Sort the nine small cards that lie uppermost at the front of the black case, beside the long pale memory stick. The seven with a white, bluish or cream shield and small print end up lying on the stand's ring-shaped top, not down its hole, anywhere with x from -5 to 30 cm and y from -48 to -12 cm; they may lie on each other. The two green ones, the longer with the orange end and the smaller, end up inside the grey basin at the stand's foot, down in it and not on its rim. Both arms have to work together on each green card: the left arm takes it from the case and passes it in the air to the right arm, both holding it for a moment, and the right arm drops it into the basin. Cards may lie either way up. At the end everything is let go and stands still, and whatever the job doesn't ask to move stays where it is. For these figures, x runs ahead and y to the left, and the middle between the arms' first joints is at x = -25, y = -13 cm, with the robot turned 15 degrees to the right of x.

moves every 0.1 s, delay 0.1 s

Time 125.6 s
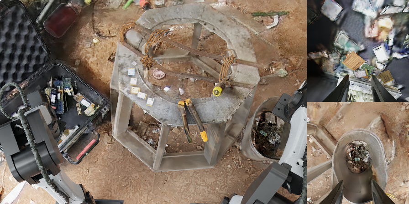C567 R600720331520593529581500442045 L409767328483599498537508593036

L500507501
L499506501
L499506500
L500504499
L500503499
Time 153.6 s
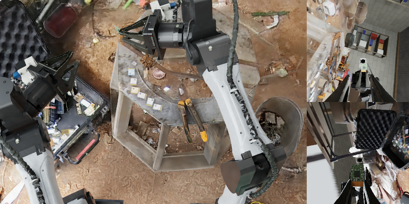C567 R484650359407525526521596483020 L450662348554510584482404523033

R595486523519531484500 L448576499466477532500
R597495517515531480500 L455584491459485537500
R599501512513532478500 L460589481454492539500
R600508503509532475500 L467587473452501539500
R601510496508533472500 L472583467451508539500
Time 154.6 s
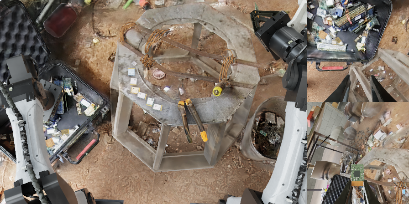C567 R559641359474537589564576487020 L425715341499596529546474585033

R588557459477525468500 L479596478473515517500
R581568457472521471500 L482587483483510512500
R575575456468518475500 L484576489492506508500
R566585459465513480500 L487558494498503506500
R559591463464509484500 L489547496500502505500
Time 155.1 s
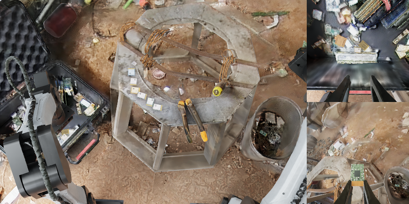C567 R590660344516560579578542453020 L420749333489599500562507578033

R547597469465505489500 L489535498500500504500
R540601475467502493500 L491529497500499503500
R532604483471500497500 L493520494
R528606487475499499500 L496514491497499502500
R519605489480499501500 L497510489496499501500
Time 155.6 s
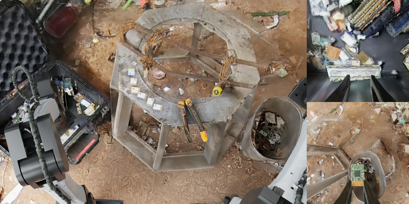C567 R603697335524583549580512441020 L418759335486599505564506577033

R513602489483499501500 L498510486495498501500
R506599488487500501500 L498510485494498501500
R502598487490500500500 L499510484494498500500
R498587485494501499500 L499509486494498500500
R497576485496501499500 L499506489496499500500
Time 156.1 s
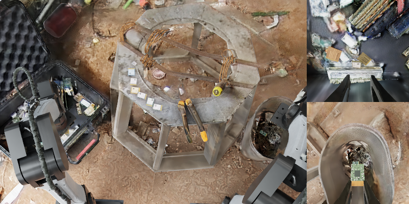C567 R602736329518593532582503443020 L417760334485599503564507577033

R500554488499502497500 L500502495
R502539491500502497500 L500500497
R504524494500503497520
R504516495499503498520
R503514493497503499512
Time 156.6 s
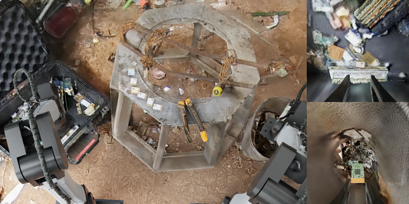C567 R600751326519593533583502444032 L417762333485599501563509577033

R500515490496503501500
R498516487495503502500
R497517487494503502500
R497515488495503502500
R499509492496502501500
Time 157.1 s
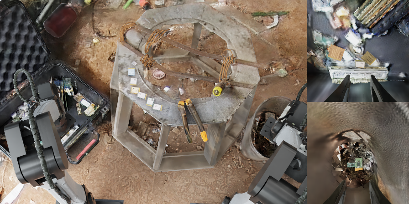C567 R601753326520593532583501444038 L417762333485599501563509577033

R501503496
hold
hold
hold
hold
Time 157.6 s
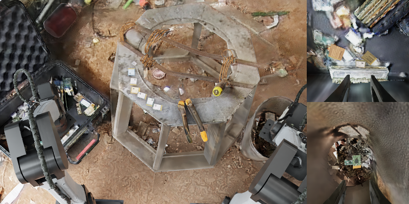C567 R601755324521593529582500443038 L417762333485599501563509577033

R500491500 L499507501
R500481500 L498514501
R500462501 L498519501
R502443503 L497523502
R502429504503500499500 L498518504
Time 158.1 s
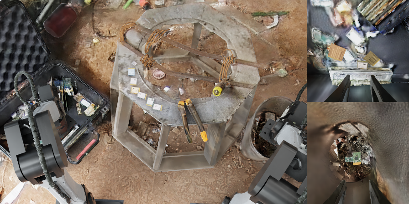C567 R600751324519594527582500442038 L417764331485599499563510577033

R499427500 L498513505
R495437495 L498508505
R492446491497500503500 L499506504
R491462490497500503500 L500506502
R491472490498500503500 L500506501
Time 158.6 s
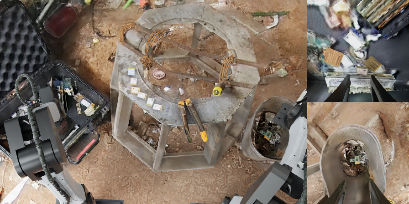C567 R603726327522593531582500442038 L416767332485599500562509578033

R492482491 L500506501
R494487494 L501505501
R497487498 L500503501
R499487500
R500486501503499498500
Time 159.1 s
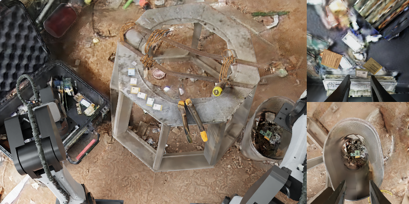C567 R601724324519595526582500442038 L416769332485599500563509577033

R501486502503499498500
R501487502503499498500
R501492501
R500498500
hold
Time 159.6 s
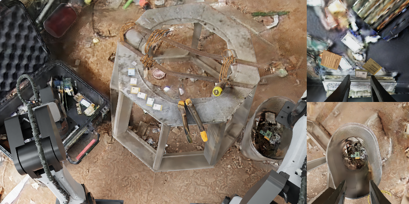C567 R601720325521593529581500442038 L416769332485599501563509577033

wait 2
L501502501
L501504501
L501505502
L500505502
L500505503
L500504503
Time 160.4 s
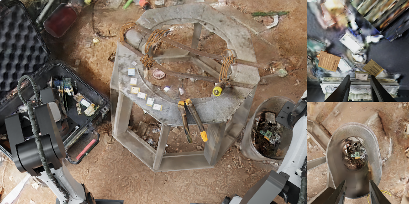C567 R601720324520593529582500443038 L416770332485599500563510577033

L500503502
L500503502
L500503502500500500495
L500503502500500500495
L500502501500500500490
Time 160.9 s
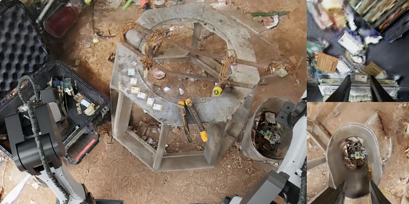C567 R601720324520593529582500443038 L416771332486599500563509577030

L499502501500500501490
L498502500499500501490
L496502499499500502490
L496502498498500502490
L496502498498500502495
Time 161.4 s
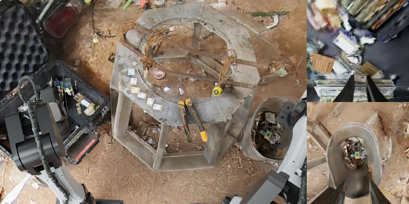C567 R601720324520593529582500443038 L417771333487599502563507577020

L496501498498500502495
L496502498498500502495
L496502498498500502505
L496502498
L496501498
L496502497
L496502498
L496502498
L496502498
L496491499499499502507
L495480501
L495457503
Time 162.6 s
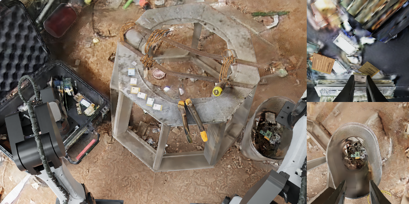C567 R601720325520593529582500443038 L417771333487599501564507577020

L495435504
L502411504503503502500
L510401500503505501500
L529405488502513499500
L546413480501520497500
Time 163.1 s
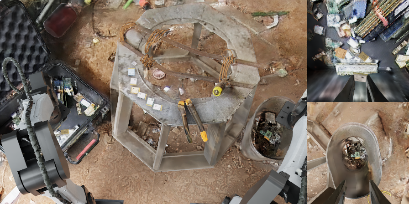C567 R601720325520593529582500443038 L416745337484599506565505576020

L563424474501527496500
L570429474503531495500
L574432475505533494500
L573432476507533494500
L572432477508533493500
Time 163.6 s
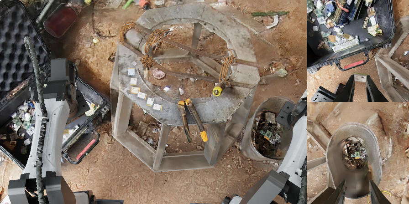C567 R601720325520593529582500443038 L440717333490598517588501547020

L571432477508532493500
L570433476508532494500
L569434475508532494500
L568441475506531494500
L567450476504531495500
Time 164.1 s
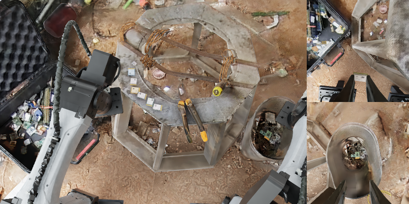C567 R601720325520593529582500443038 L470691329507595532600492503020

L567464477502530496500
L566471477501529497500
L559481479500526497500
L554486481499523497500
L537499484496517500500
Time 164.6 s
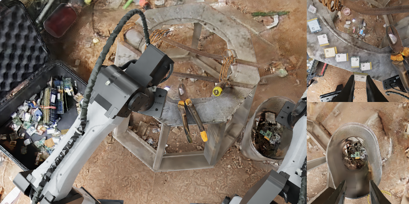C567 R601720325520593529582500443038 L498680325520593530593491465020

L525508486494512502500
L511512489493507503500
L504510490494504503500
L502503491496503501500
L502499491497503499500
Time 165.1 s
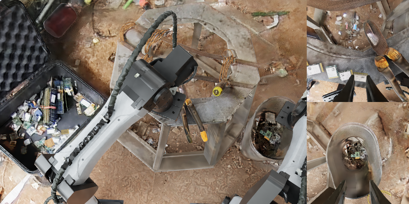C567 R601720325520593529582500443038 L506685324517596521589494455020

L502496491498503498500
L502495491499503497500
L502495492499502497500
L502495492499502497500
L502494493499502497500
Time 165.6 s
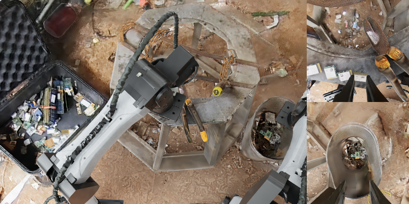C567 R601720325520593529582500443038 L506686323517597519589494455020

L501495494
L499495496
L499494497
L498495498
L499497499
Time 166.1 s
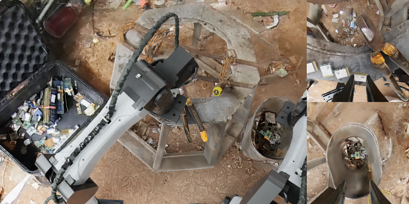C567 R601720325520593529582500443038 L507685322519597518588491453020

hold
hold
hold
L501500501501500500514
L500500501501500500510
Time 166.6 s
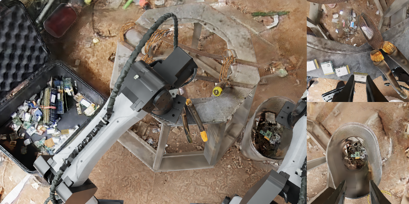C567 R601720325520593529582500443038 L507685321519596518588491453022

L500500501501500500505
hold
hold
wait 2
L499489502503500496500
L498478502507500493500
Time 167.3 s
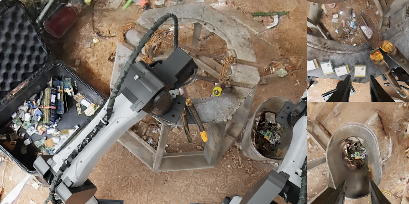C567 R601720325520593529582500443038 L507684321520596518588491453031

L483472506510499492500
L469469509513499492500
L453474513514498496500
L445482515513498500500
L457491514510500502500
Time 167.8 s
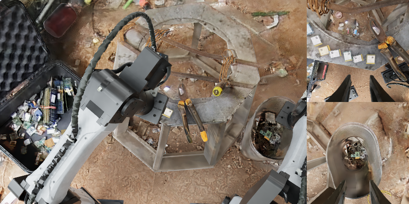C567 R601720325520593529582500443038 L495674321527591531588490454031

L470496514507501503500
L487500511504503503500
L497502509502502502500
L501502507
L502502506
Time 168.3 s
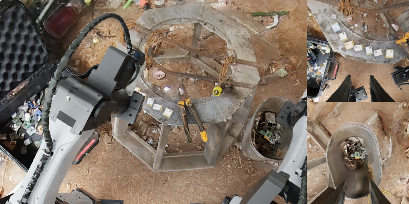C567 R601720325520593529582500443038 L485672323525590537588495453031

L502501506
L502501506
L502502506
L501502505
L501502504
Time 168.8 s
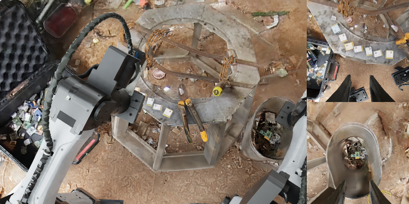C567 R601720325520593529582500443038 L485672324525589538588495452031

L500502503
L500502501
hold
hold
hold
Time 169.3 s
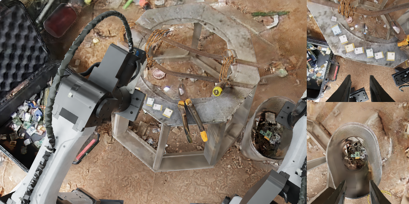C567 R601720325520593529582500443038 L485673325525589537588495453031

hold
hold
hold
hold
hold
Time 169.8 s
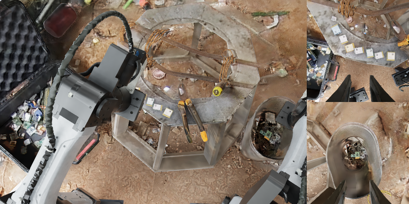C567 R601720325520593529582500443038 L485673325525589537588495453031

hold
hold
hold
hold
hold
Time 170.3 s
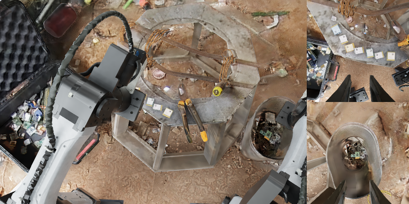C567 R601720325520593529582500443038 L485673325525589537588495453031

done
